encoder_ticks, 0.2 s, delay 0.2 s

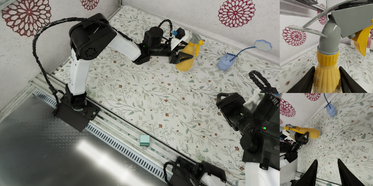R joints 5 45 49 -50 -17 36, 236 -232 216, 67 34 -66, -15 -81 -57, 47. L joints -28 119 62 51 29 3, 437 -36 156, 52 -85 -9, -85 -52 0, 57. Camera -84 -85 694, 38 22 -90, 51 -86 0
2108,2565,2610,1479,1857,2461,47,1724,3399,2751,2625,2374,2079,57

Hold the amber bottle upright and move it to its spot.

2066,2414,2473,1749,2016,2174,48,1786,3597,3064,2506,2328,2069,46
